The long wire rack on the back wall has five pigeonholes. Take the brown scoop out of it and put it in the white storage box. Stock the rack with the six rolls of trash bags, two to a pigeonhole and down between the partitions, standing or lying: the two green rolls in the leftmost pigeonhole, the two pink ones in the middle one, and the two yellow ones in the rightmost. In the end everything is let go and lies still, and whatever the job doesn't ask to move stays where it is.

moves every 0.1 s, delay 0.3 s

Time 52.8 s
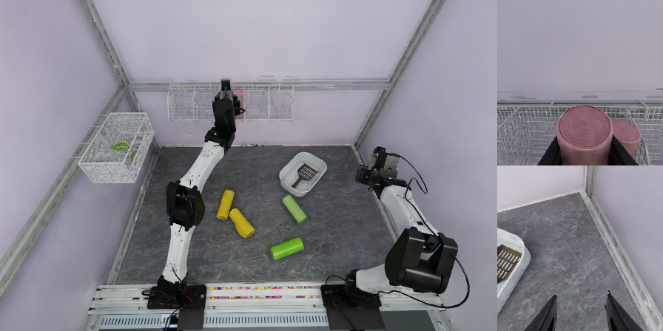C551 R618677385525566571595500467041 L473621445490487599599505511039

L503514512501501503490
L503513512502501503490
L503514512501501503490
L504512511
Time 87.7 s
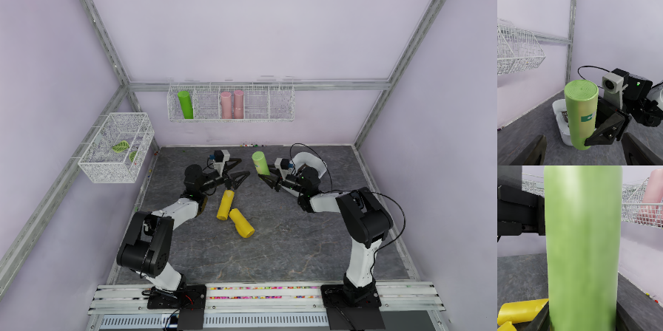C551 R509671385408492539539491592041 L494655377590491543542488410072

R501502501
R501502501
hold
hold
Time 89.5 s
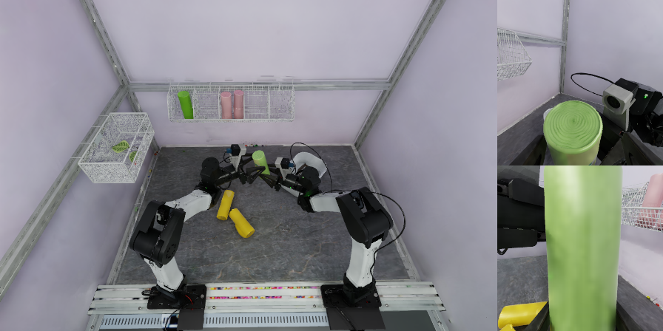C551 R509670385408491538539491592041 L509653382591491540538488409072

L500498505501497501460
L500497505501498500460
L500498504501498500460
L502498500501501500460
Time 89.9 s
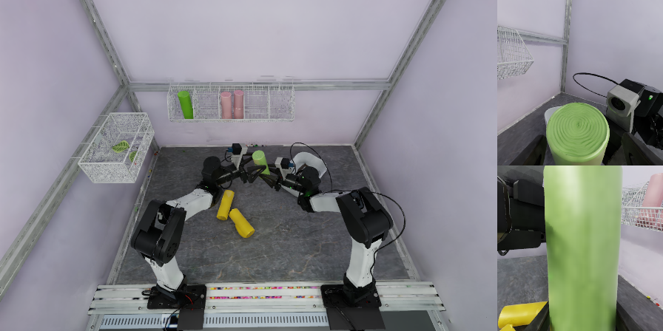C551 R509670385408491538539491592041 L509654383591491541540487409063

L502498499501500500460
L502498499501500500460
R500501501501501499526 L501498499
R500501501501501499526 L501498499
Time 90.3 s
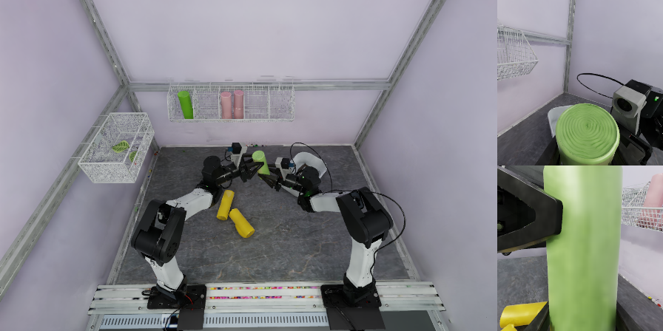C551 R509670385408491537538491592041 L509654384590492543542487410042

R500500501501501499523 L501498499
L499497501
L496496502
L497496502
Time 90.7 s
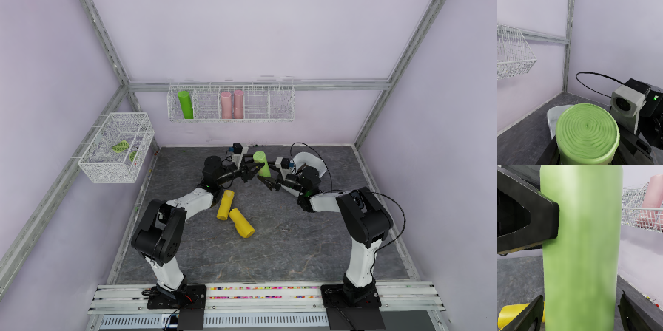C551 R509670385408491538539490592066 L510654384590492542541487410042

R514502493 L492494503
R528503488 L488492505
R525503486 L489492504
R525501481495499500510 L480488508501499500490
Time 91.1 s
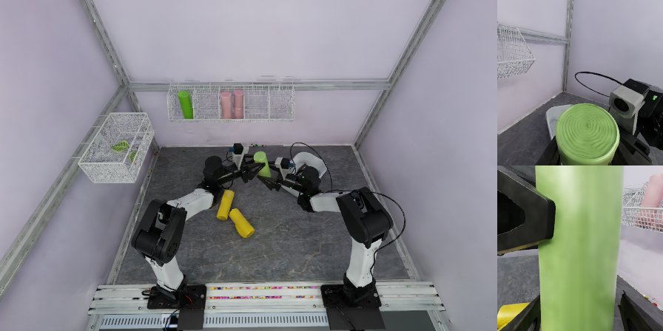C551 R509670386408491538539490591066 L510654384590492542541487410041

R519498475491498500510 L474486509500498500490
R509501473486498498505 L464482512500493500490
R500505479482498497500 L459478513501488500490
R493510485481499496500 L462475509502488500490
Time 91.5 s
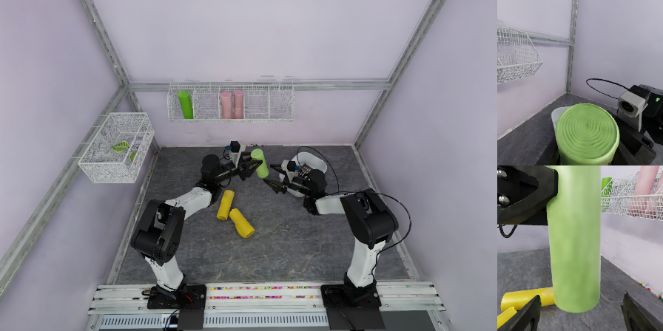C551 R516674384409495541541494591073 L507653387589492545544488411041

R490518486478499494500 L462472509503486500490
R487519485477500493500 L459474512502484500490
R488515486478500494500 L460477514502484501490
R488510488480501493500 L458476515502483501490
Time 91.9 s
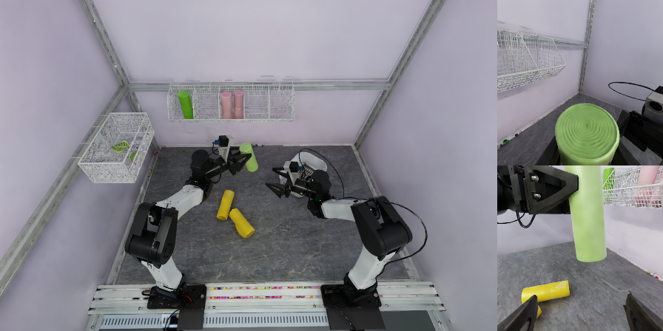C551 R516674378409504540541506591075 L494648392583492555554488417041

R488508489480501493500 L457475515502482501490
R489508488481501493500 L459475513502483501490
R488509487481501492500 L457474513502482501490
R489511486481501490500 L456473513503482501490
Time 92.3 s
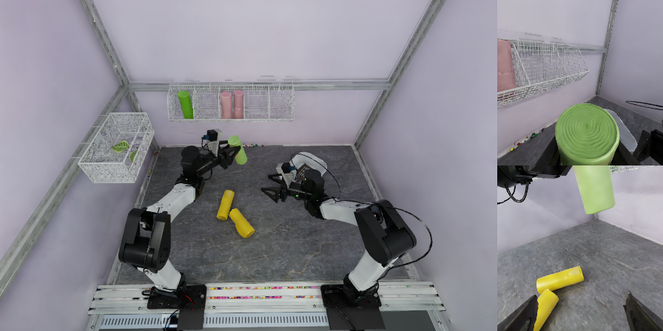C551 R512679375410519539542520588075 L483644398573493568567489427041

R489509486482501491500 L458475512502483502490
R489508486482501490500 L457474512502483502490
R490509485482502489500 L457473512502482502490
R490508486483501489500 L459474510502483502490
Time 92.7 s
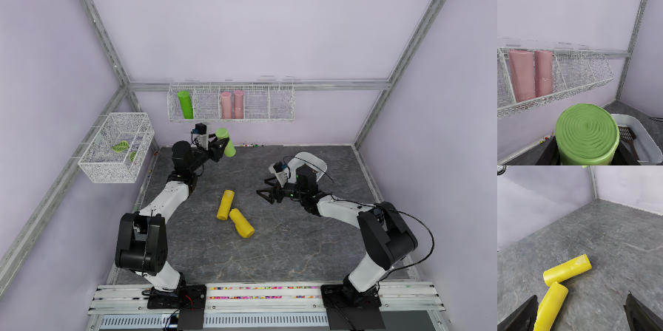C551 R508683373413534535546531583075 L471639404560494580579490439041

R490511485483501488500 L457474510502482502490
R491515485482501487500 L456474511502482502490
R491519485482501487500 L458475510502483502490
R491524484481501485500 L456476511502482502490
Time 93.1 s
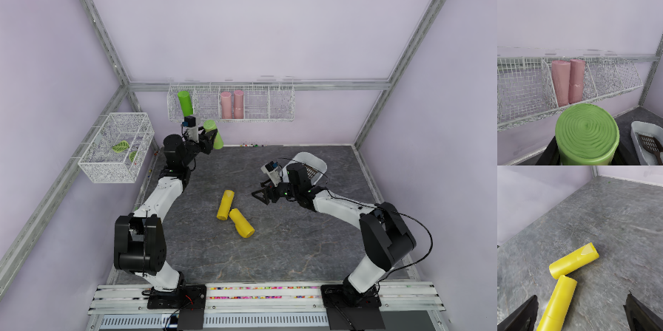C551 R504684370417547531550537578075 L459634409546495588588492453041

R491526483481501484500 L456480513500482503490
R492523484482501485500 L458485514499483502490
R492521483483501484500 L456488516498482502490
R493521483483501483500 L454492517497482502490
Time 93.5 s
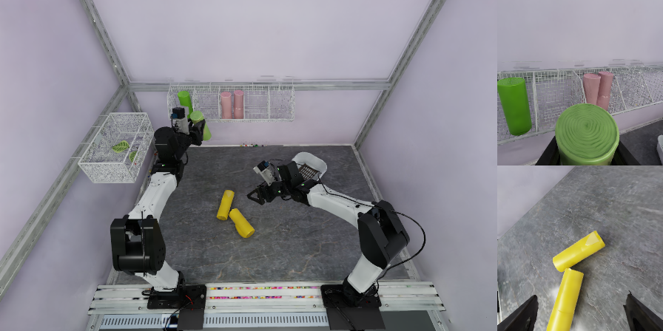C551 R500686368423559525555540574075 L449627413533493594594495467041

R494520483484500484500 L457493517497483502490
R493522481483500482500 L457492515497483502490
R495523481483500481500 L462492513497484502490
R495521482485500482500 L467494510498487502490
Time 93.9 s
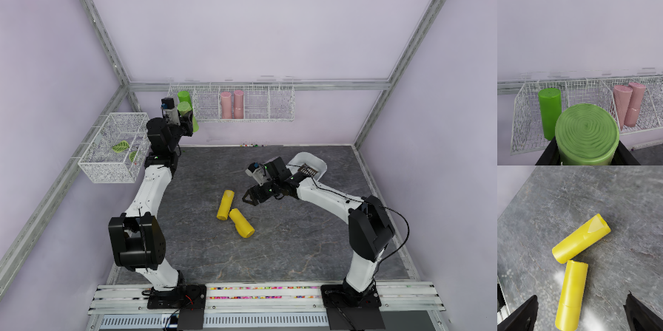C551 R495690366434573515561541568075 L435621419514494599599497485041

R497522480485500481500 L473496507498489502490
R499521479485500481500 L477499505498491501490
R498519480486500481500 L481499504498493501490
R502517482488500485500 L486499502499495501490
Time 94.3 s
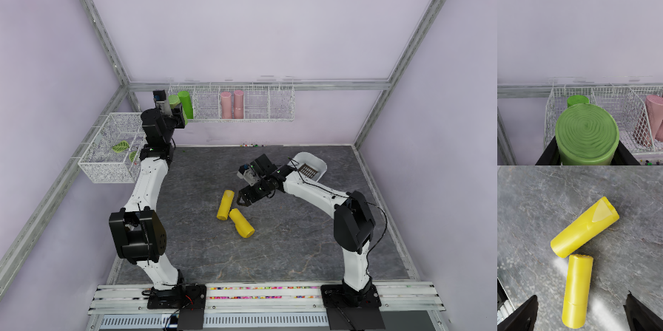C551 R492693364444583507566538565075 L427618422503495600600499497041

R504516483489500486500 L489499501500497500490
R505514484490500487500 L492499500
R502513486491500488500 L493499500
R500514484491499488500 L493499500
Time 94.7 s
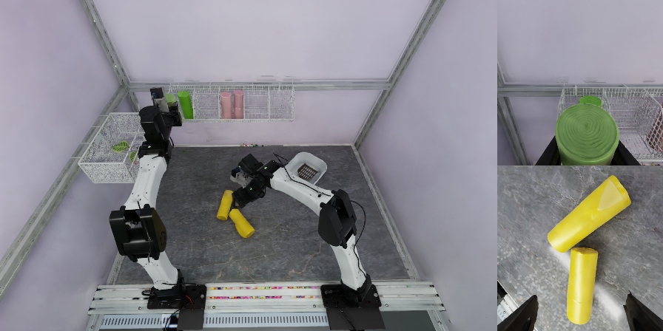C551 R489696361457590500570534563075 L424617424497497600600500503041

R501514483490499487500 L493498500
R502513484491500489500 L494498500
R505512486492501491500 L497498500
R508510486493501493500
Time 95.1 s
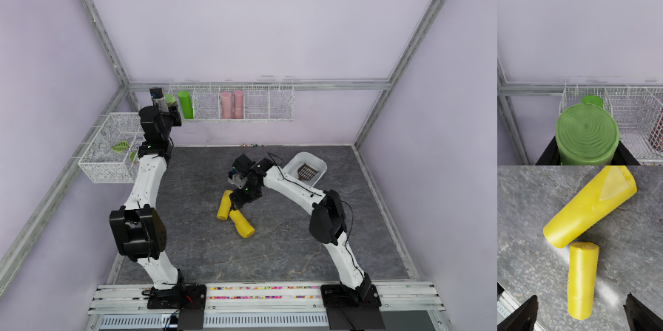C551 R487697360465593496572530563075 L423618424496497600600500504041

R506508490495501495500 L502498500
R503507492495501497500 L502499500
R502507492496501497500 L502498500
R501507492496501498500
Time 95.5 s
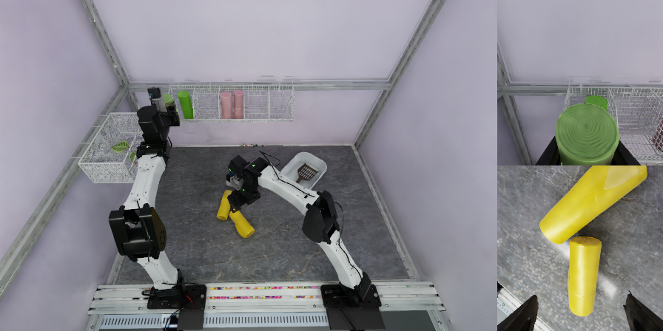C551 R488699358471595492574528562075 L421618424495497600600500505041

R501506493496500498500
R501505494497500499500
R501504496
R500501498
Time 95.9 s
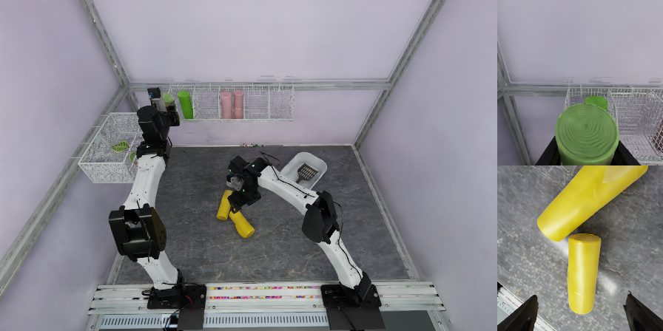C551 R488699357472596491574527561075 L421617424495497600600500505041

R500501498
hold
hold
hold
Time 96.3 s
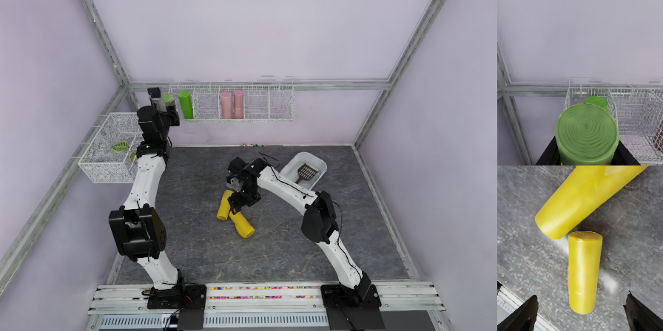C551 R488700357473596489575528560075 L421617424495496600600500505041

hold
hold
hold
R499498501
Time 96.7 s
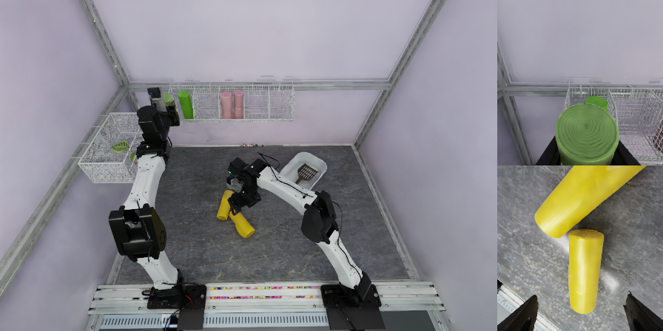C551 R488701356473596488575528560075 L421617424495496600600500505041

R499498501
R499500501 L500501506501500501490
R498501501 L499501511501500502490
R497505501500500499500 L498502525503499505490
R496507501 L497503536504498507490
R496508501 L498502531504498507490
R494512502499500499500 L497508531504497507490
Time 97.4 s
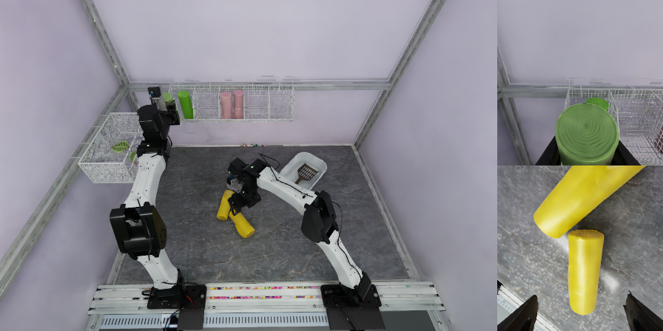C551 R488701356473596488575528560075 L421617427495496600600501505041

R493516503500500499500 L498510530504496507490
R493514503 L499504524505497507490
R491518502500500498500 L499516520503497505490
R491519502499500498500 L499523514501497504490
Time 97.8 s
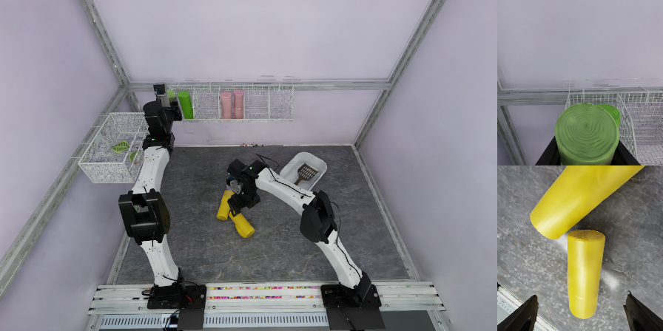C551 R488704356474596487575528560075 L420621437494493600600505507041

R492519503 L499518509501497503490
R493519503499500497500 L499517510498497502490
R493516503 L500517512495498502490
R494511503500500498500 L501515511495499501490
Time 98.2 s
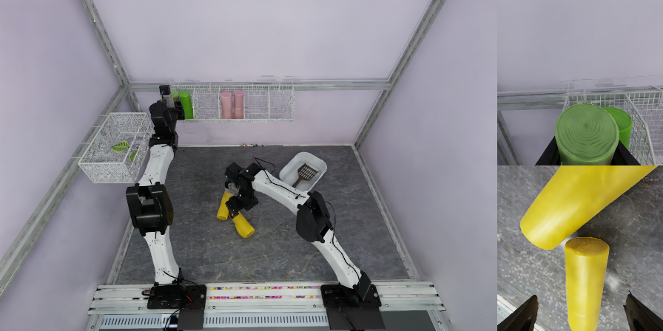C551 R486709356476596485575528560075 L419625444492491599599508509041

R496512501 L501514510494499501490
R497512502499500497500 L501514509493500501490
R498512502499500497500 L501514509493500501490
R499509501499500497500 L502515508493500501490
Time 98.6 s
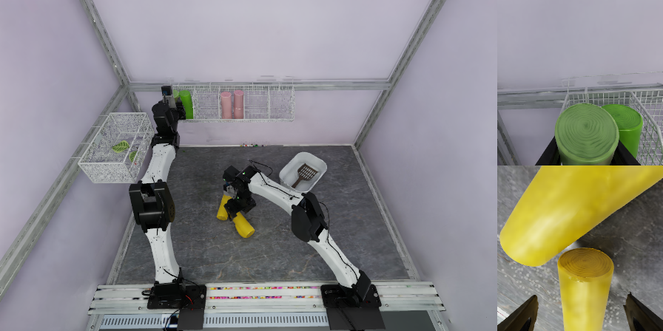C551 R484715356478596484576527559075 L419628447491491599599509510041

R501508499499500497500 L502518506493500501490
R501505499 L502519506494500501490
R500505500 L502520507495500501490
R499506500 L502517506495500501490
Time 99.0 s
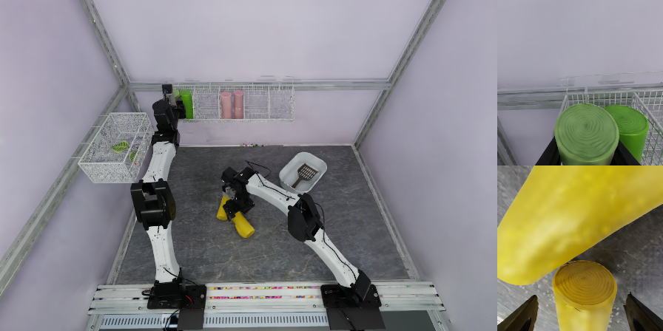C551 R483718357479596483576527559075 L419628449491493599599509510041

R499507500 L502514504496500501490
R499506501 L502510502496500501514
R499504501 L502508501497500501512
R499504501 L502508501497500501511
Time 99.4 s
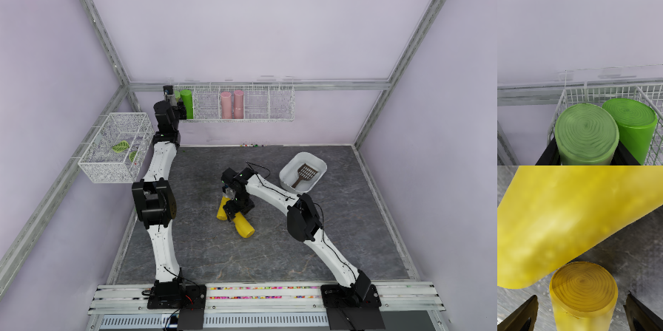C551 R483719357479596482576527559075 L419631451491496599599509510041

R499503501 L500510501497499501500
R499503501 L499511501496499501500
R500503501 L499511501496499501500
R500503501 L499510501497499501500
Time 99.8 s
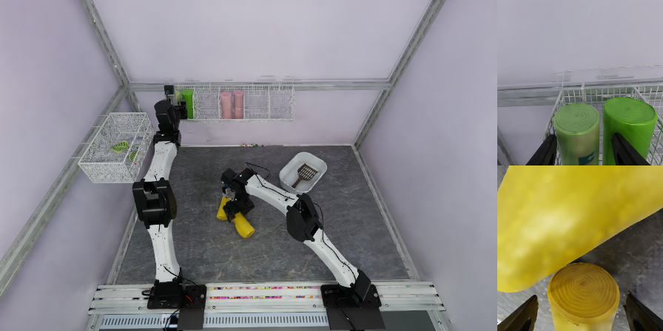C551 R483719357480596482577527558075 L420631451491495600599509509052

R500501502 L499510501497500500500
R500500502 L500509501
L500509501
L500508501
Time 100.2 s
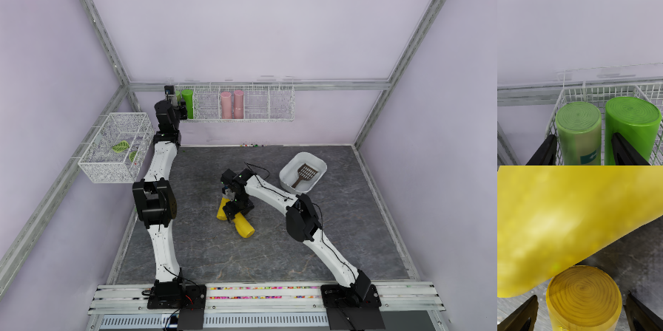C551 R483720356480596482577527559075 L419631451490496599599510510052

L500508501
L500508501
L500507501
L500506501
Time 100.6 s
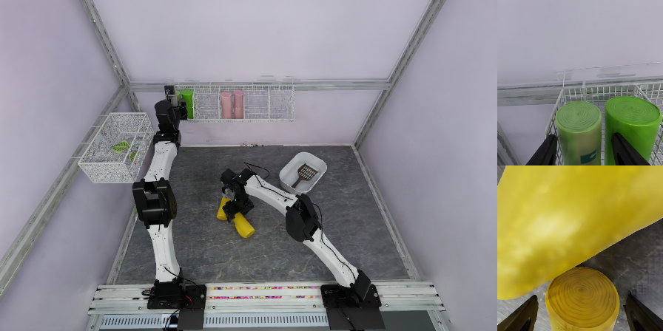C551 R483720357480597483577526559075 L420631451491496599599510510052

L500505500
L500504500
L500503500
hold
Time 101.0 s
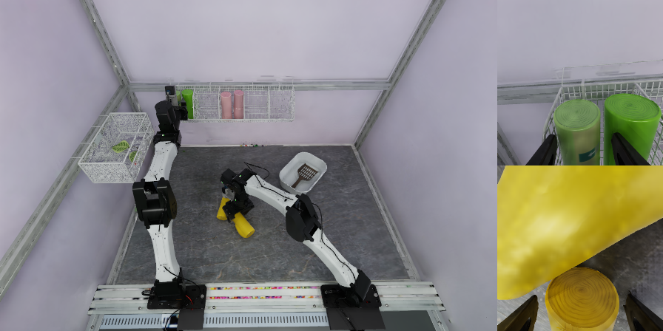C551 R483720357480597483577526559075 L420632451491497600599510509052

hold
hold
hold
hold
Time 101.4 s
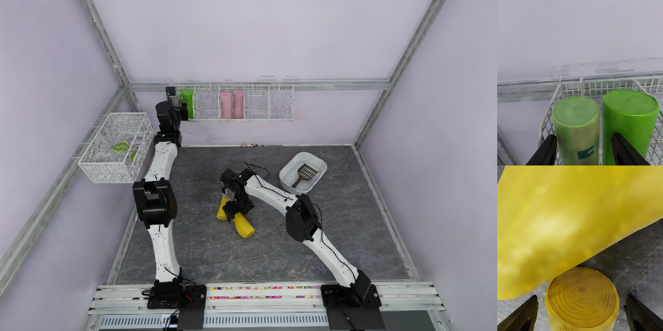C551 R483720357480597483577526559075 L420633451491498600599510509052

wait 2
R500500500500500499460
R500500500500500500460
R500500500500500500460
R500500500500500500460
R500500500500500500460
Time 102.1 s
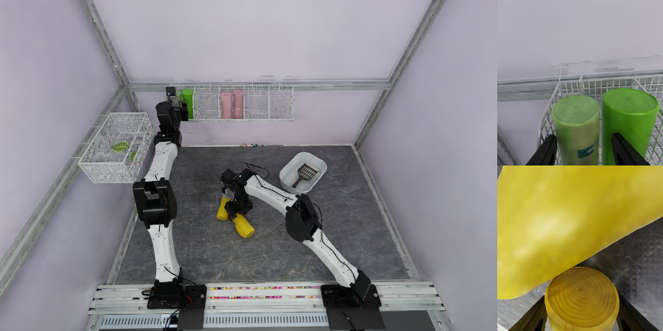C551 R483720357481597483577526559050 L420634451491499600599510509052

R500500500500500500460
R501494499501500501490 L500493497501500501500
R503487499 L500487495502500501500
R506468499503500504490 L501475487504500501500
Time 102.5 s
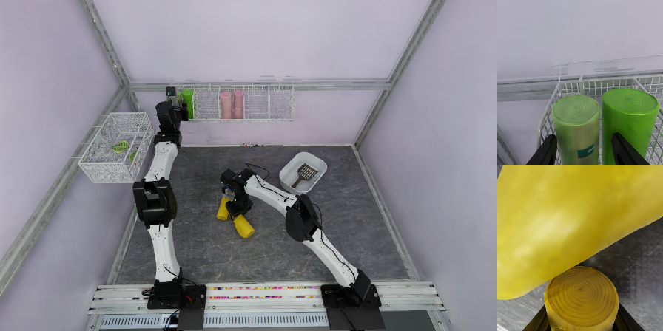C551 R483720357481597483577526559043 L420634451491499600599510509052

R508449500505499507490 L502463479506500501500
R511436505509500509490 L503457469505500501500
R509426514513500512490 L504448461507500501500
R509427518515500513490 L505443456508500501500
R513437525518501512490 L507450452506500500524
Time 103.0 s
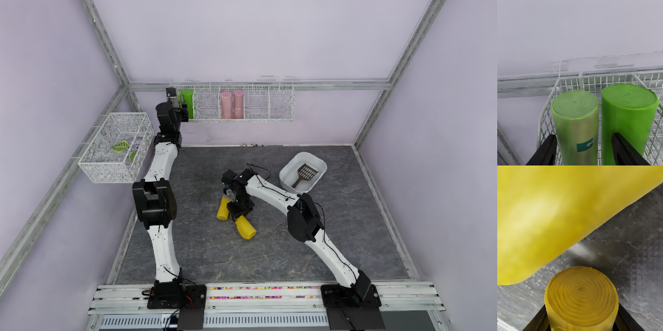C551 R485718355481597482577526558043 L420635450491501600599510509052

R517447530519502511490 L509462449503501500524
R516454531519503510490 L510474452501501499513
R513453534521503511490 L513489458497502498500
R511452535522503512490 L517498463494504497500
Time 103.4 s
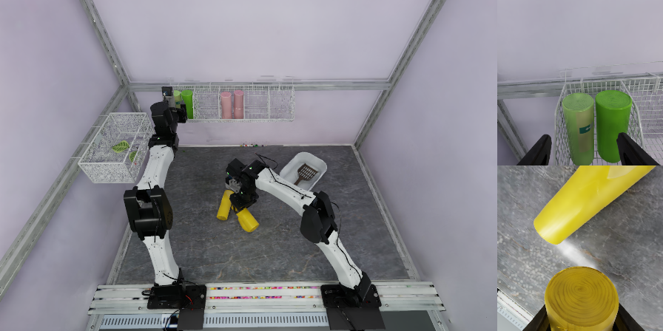C551 R489700358473596494575525561043 L422626436491501600599510509076

R511450534523503512490 L521508465492505496500
R511447536524503512490 L523513466490505495500
R511446536525504512490 L524514466490506495500
R512445537525504512490 L524513467490506495500
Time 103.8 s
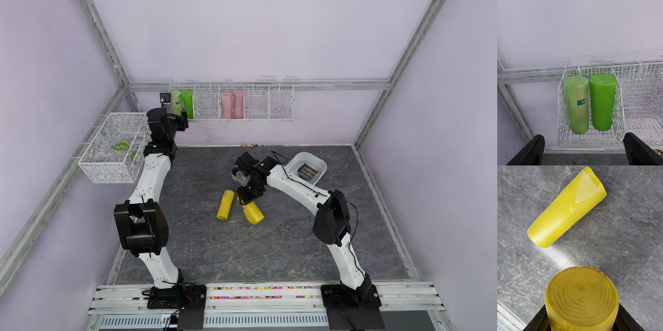C551 R493694364469595507576521561043 L424629426492509599599509507076

R513445536525505512490 L524513467489506495500
R512444537525505512490 L524514467489506495500
R513443537526505512490 L525515467489506495500
R513442537526505511490 L525517467489506496500
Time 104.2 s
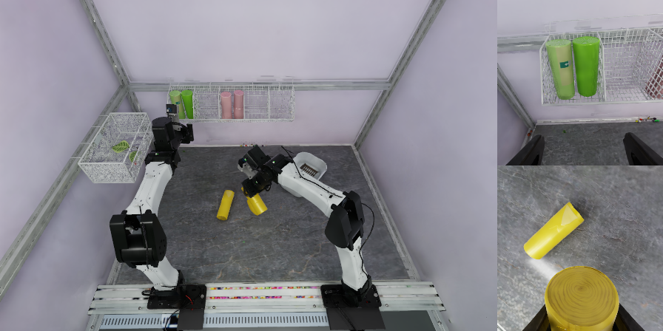C551 R497686371464590522577516562043 L430640417497525597600506502076

R514441536526506511490 L525518468488506496500
R514440536527507511490 L524518468488505496500
R514439535527507511490 L523518468488505496500
R515437536527507511490 L523518468488505497500
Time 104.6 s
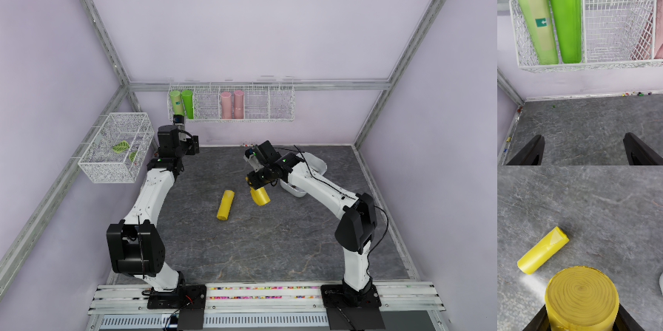C551 R502677380460583540580510560043 L437651407503542591600503496076

R516435536527508511490 L522518468488504497500
R517434536527508511490 L523519468488504498500
R518433534528509511490 L522520468488504498500
R518432533528509511490 L521520469488503499500
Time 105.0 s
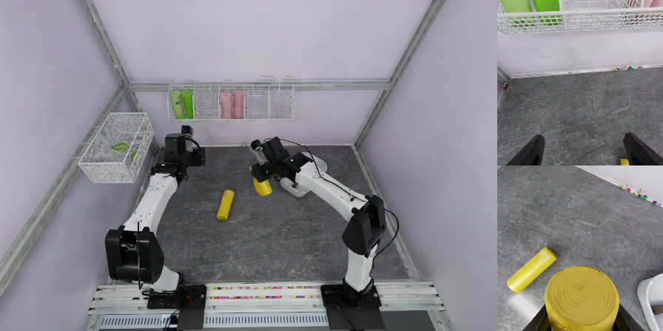C551 R506670387459573554583505556043 L443661398507556582600500491076

R519431533528509511490 L519519469488502499500
R520429533528510511490 L519519470489502500500
R521428532529510511490 L518520470489502500500
R522427531529510511490 L517520470489501501500
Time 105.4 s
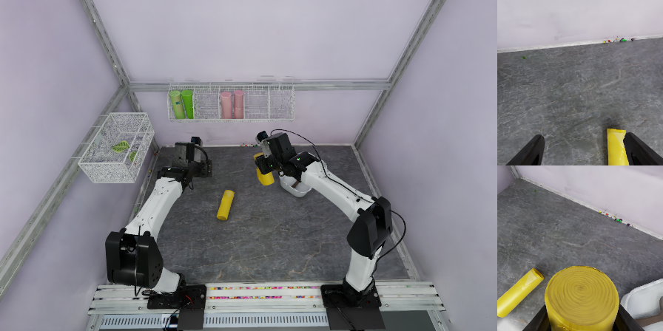C551 R509663394460564566586500551043 L450671389511568573599498487076

R522425529529511511490 L517520471489501502500
R518432522525508510490 L510509480493499502500
R519432521525509510490 L510511480493499502500
R521431521525509510490 L510515479492499502500
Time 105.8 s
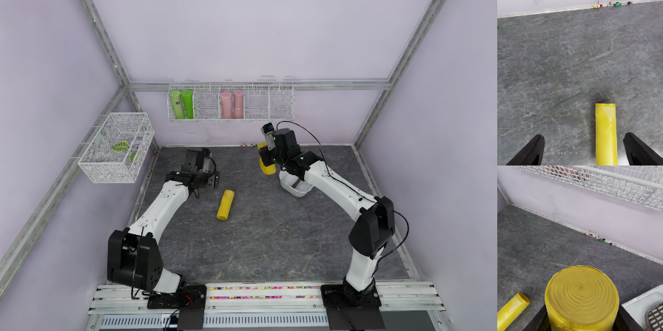C551 R513656402463552577589497545043 L457681380513579560598496483076

R524427524527511511490 L514523475489500503500
R526425526528512511490 L517526472487501504500
R521434520524510510490 L510518482491499503500
R521432522525510510490 L508519483491499504500
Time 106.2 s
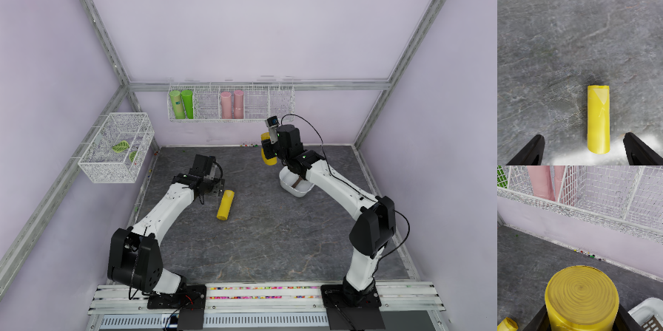C551 R516648408467538586593495537043 L462688372512586550598497481076

R521432523525511510490 L507518484492498504500
R522430525526511510490 L508518483492499504500
R520438519522510509490 L506513487495499503500
R520442516521509508490 L502507492497498503500
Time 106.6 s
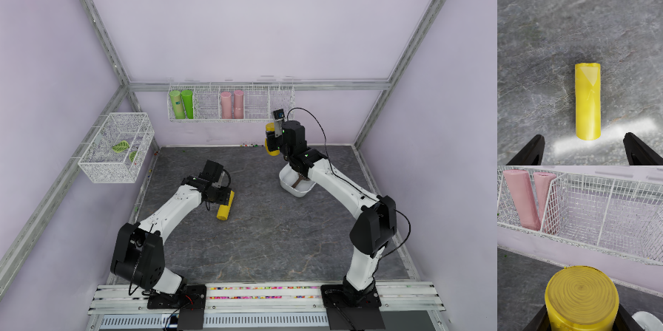C551 R520641413472528592595494530043 L466695366511590541598498479076

R518445513520508508490 L500503496498498502500
R518445513520508508490 L501502497
R518447511519507508490 L501502497
R517449509518507508490 L501501497499499502500
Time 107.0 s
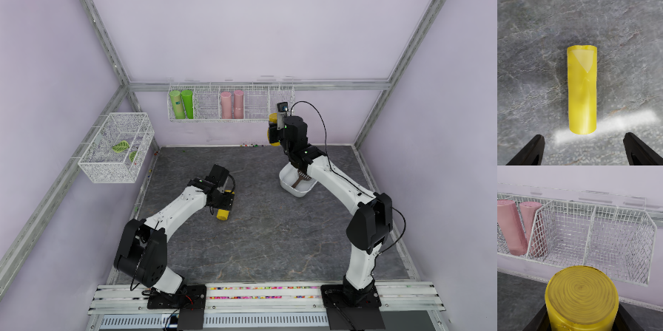C551 R523634419478516596597494523043 L468699362508593535598499479076

R517449507517506507490 L501501497
R516450507517506507490 L500501498
R517451506516506507490 L500501498
R517452506516506507490
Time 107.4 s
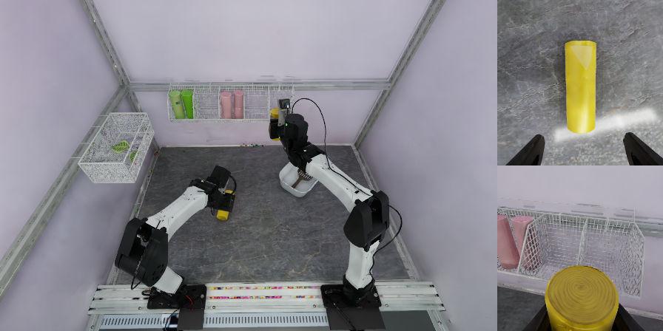C551 R524631422482511598598495519043 L469700361508594534598499479076

R516456504515505506490
R514458502514504506490
R513460500513504506490
R512461500513503506490
